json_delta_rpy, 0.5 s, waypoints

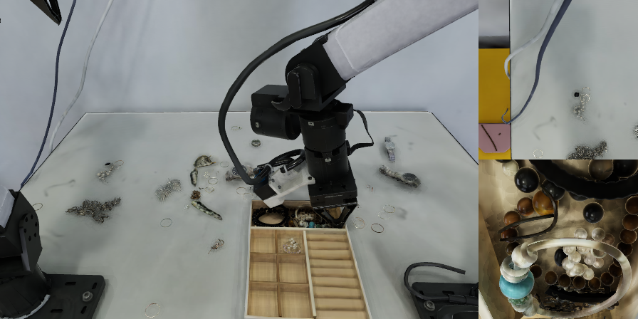R 149 -128 33, 1 -23 -97, 100 -3 2, 42. L 283 352 308, 48 -1 -88, -1 -100 1, 92. Camera -245 -1 426, 81 5 -59, 4 -100 -2

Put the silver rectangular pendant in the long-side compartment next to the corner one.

{"right": {"position": {"x": -1.9, "y": -2.6, "z": -7.2}, "rotation": {"roll": -0.9, "pitch": 0.7, "yaw": 0.0}, "grip": 0.47}, "left": {"position": {"x": 0.1, "y": 0.0, "z": 0.2}, "rotation": {"roll": 0.0, "pitch": -0.1, "yaw": 0.0}}}
